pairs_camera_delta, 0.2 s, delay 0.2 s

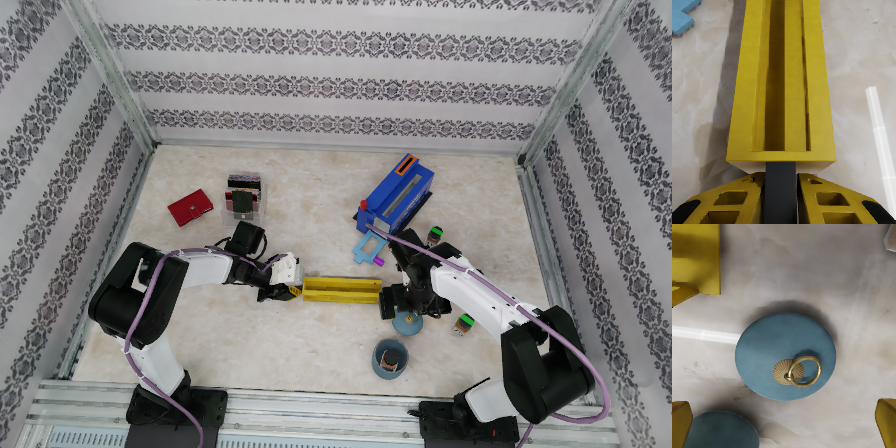R 168 195 924, -2 52 85, 99 -8 7, 90. L -93 155 994, 75 37 55, -4 86 -51, 12. Camera 954, 1 -53 -85

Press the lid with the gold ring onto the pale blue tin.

R: position x=+1 y=+19 z=+28 rotation rx=-0.6 ry=+0.2 rz=+0.2 grip=+1 | L: position x=-1 y=+2 z=+0 rotation rx=-1.5 ry=-1.0 rz=+0.0 grip=-12
